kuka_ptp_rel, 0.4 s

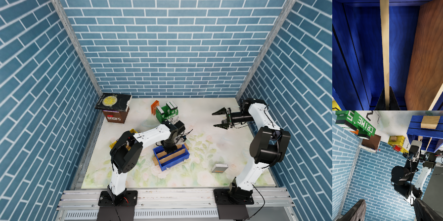R joints -12 108 93 -92 -69 52, 341 -224 254, 12 93 -35, -94 -1 -34, 63. L joints -48 113 85 -62 0 18, 247 36 65, 0 0 -100, -91 -42 0, 4. Camera -130 60 895, 65 -1 -76, -1 -100 1

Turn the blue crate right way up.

R: GRIP(64.1)
L: PTP_REL {A1 -0.10, A2 0.18, A3 0.02, A4 -0.05, A5 -0.18, A6 -0.10}
L: GRIP(19.7)
